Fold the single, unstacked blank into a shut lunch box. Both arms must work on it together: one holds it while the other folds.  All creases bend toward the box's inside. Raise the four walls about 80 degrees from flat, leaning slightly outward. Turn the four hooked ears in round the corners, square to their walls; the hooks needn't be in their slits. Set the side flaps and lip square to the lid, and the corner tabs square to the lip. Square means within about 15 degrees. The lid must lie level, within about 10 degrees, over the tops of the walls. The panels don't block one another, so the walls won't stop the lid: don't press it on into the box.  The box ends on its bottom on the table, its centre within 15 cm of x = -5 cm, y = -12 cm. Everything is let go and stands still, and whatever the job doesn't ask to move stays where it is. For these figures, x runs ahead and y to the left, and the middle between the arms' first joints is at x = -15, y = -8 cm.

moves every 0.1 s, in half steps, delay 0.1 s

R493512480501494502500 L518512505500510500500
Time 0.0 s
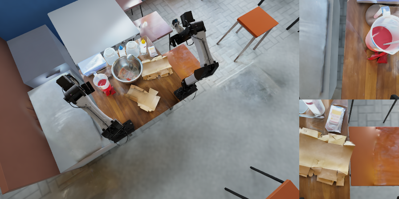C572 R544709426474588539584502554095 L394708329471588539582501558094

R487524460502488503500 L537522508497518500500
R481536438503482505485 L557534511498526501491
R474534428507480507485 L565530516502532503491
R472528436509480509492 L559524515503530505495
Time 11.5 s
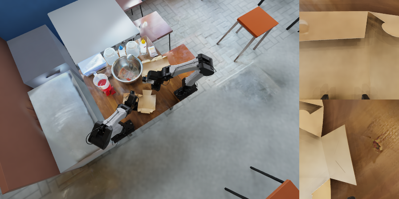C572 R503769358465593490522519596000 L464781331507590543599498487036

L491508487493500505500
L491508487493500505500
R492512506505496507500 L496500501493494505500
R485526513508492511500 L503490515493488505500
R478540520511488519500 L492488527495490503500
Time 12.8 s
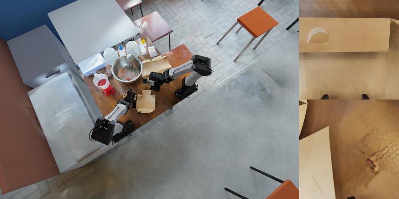C572 R501780362453588493510514599000 L460782333502593536600501493035

R474504516509494516500 L507496534510504498500
R479502512506496513500 L507496534510504498500
R484500509506496508500 L506498533512502496500
R485494506505498507500 L507500531514502495500
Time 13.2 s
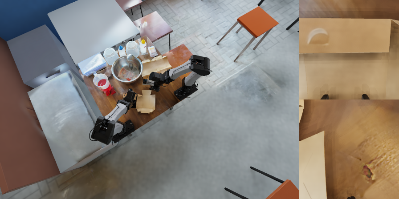C572 R499782364449586494507512599000 L460782333502594535600501493035

R487494506503498505500 L506500530514502495500
R490496507 L506500530514502495500
R492496506 L506500530512502496500
R492496506 L506500530512502496500
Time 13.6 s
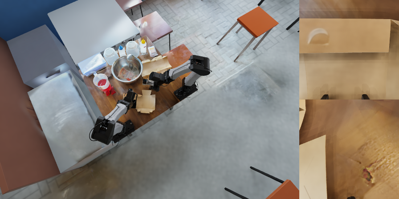C572 R498782364448585494506511599000 L460782333502593536600501493035

R492496503 L506500530512502496500
R494496502 L506500530512502496500
R496496501 L506500530512502496500
R496494501 L506500530512502496500
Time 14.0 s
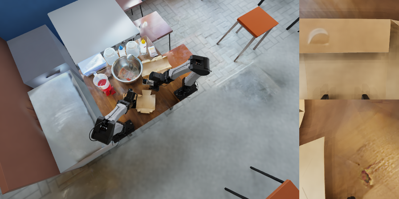C572 R498782364447585494506510599000 L460782333502593536600501493035

R496496501 L506500530512502496500
R496496501 L506500530512502496500
R496496501 L506500530512502496500
R497496500 L506500530512502496500
L506500530512502496500
L506500530512502496500
L506500530512502496500
L503492515506502498500
L500486503502500499500
L500488500
L500488514504500499500
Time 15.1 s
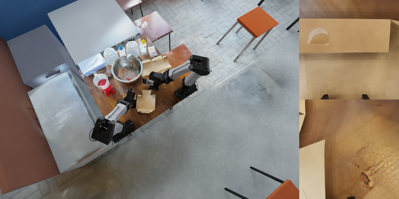C572 R497782364447585494506510599000 L460782333502593536600501493035

L501486526508500497500
L504484537512500496500
L505482543514500495500
L504484541513500498500
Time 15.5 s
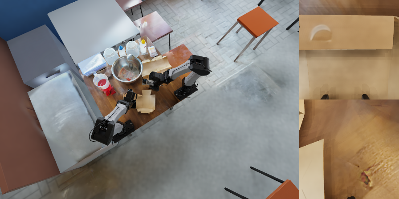C572 R497782364447585494506510599000 L460782332501594535600501493035

L506484540513500498500
L506486540513502498500
L505486538515500497500
L505486538515500497500
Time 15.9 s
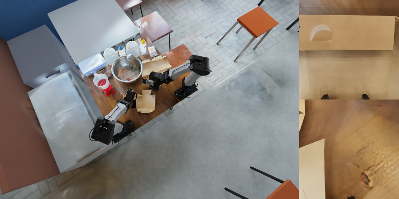C572 R497782364447585494506510599000 L460782333501594534600501494035

L505488538515502497500
L505490538515502497500
L506494540515502497500
L506496537515502497500
L505500535515500497500
L505502535515500497500
L505502535515502497500
L505500535517502496500
L505500535515502497500
L507500534515502497500
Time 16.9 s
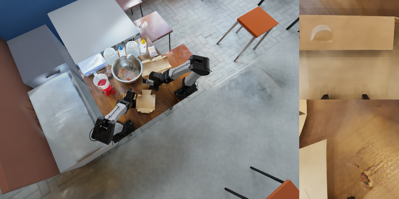C572 R497781364447585494506510599000 L460782333501594535600501494035

L507500534515502497500
L507500534515502497500
L506500533515502497500
L506500533515502497500
L507484534514502495500
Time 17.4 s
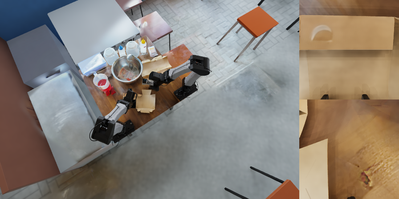C572 R497782364447585494506510599000 L460782333501594535600501494035

L507468534514502495500
L507470534512502496500
L506474533512502496500
L507474534512502496500
L508474536514502495500
L508474536515502497500
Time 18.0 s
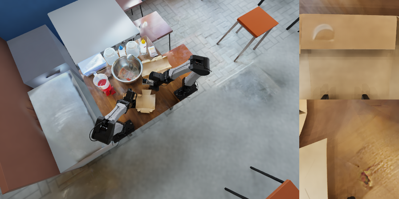C572 R497782364447585494506510599000 L459782333501594534600501494035

L510474535515502497500
L510474535514502495500
L510476532514502495500
L508482526512502496500
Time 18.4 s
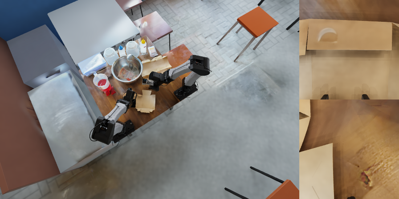C572 R497781364447585494506510599000 L459780335501593537600501494035

L508490519508502497500
L505494511
L505496507
L504498502
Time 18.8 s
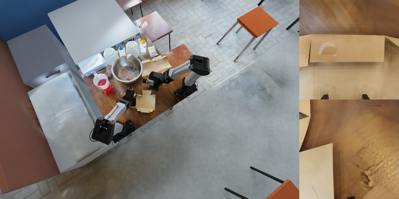C572 R497781364447585494506510599000 L460779337502592540600500493035

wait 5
L503508500
L502514503500502500500
L501514504
L500518500
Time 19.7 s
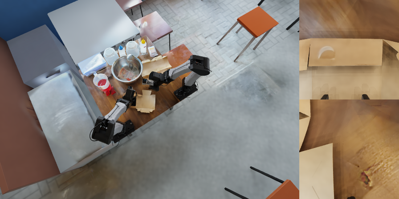C572 R497781364447585494506510599000 L460779338503591541600500493035

L499520496
L497524492
L495530486
L493528483494502502500
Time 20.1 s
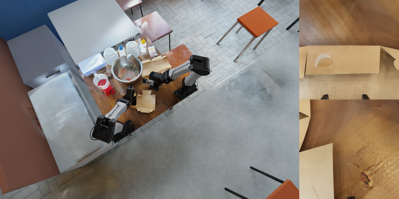C572 R497781364447585494506510599000 L461779340504591542600499493035

L493524483494502502500
L494520485
L494520485
L493520483495500503500
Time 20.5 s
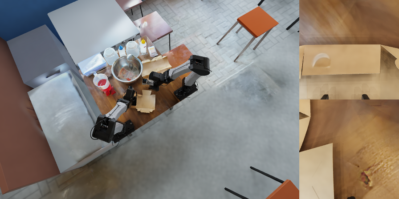C572 R497781364447585494506510599000 L461780339504591542600499492035

L492516486495500503500
L495508493
L495508493
L495508493
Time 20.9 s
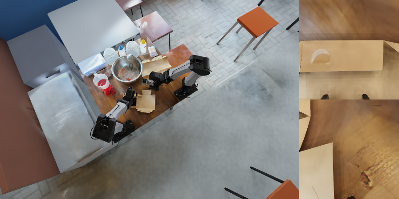C572 R497782364447585494506510599000 L461781339504591541600499492035

R496502501 L496508491
R490504502500498500500 L496510491
R490504492 L496510491
R489504481 L496510491
R488496479 L496510491
R489492484 L496510491
R489484491 L496510491
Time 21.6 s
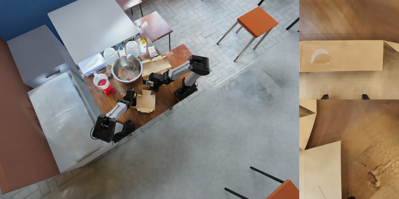C572 R497782362448585494504510599000 L461781339504591542600499492035

R488476494 L496510491
R490466485 L496510491
R491460480 L496510491
R494466475 L496510491
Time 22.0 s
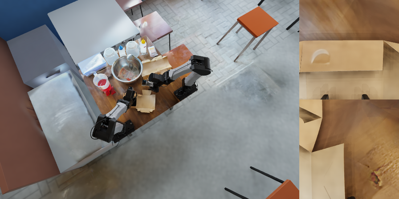C572 R497779361447585495505509599000 L461781339504591542600499492035

R497474475 L496510491
R498482477 L496510491
R499486484 L496510491
R495486486 L496510491
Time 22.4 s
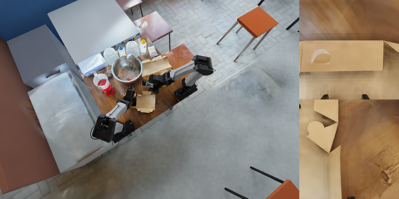C572 R497776357447585494504509599000 L461781339504591542600499492035

R495488486 L496510491
R493486483 L496510491
R492486481 L496510491
R489486488 L496510491
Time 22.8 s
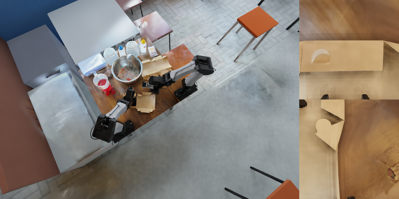C572 R497775355448585494504509599000 L461781339504591542600499492035

R489488495 L496510491
R490488500 L496510491
R490490500 L496510491
R490488500 L496510491
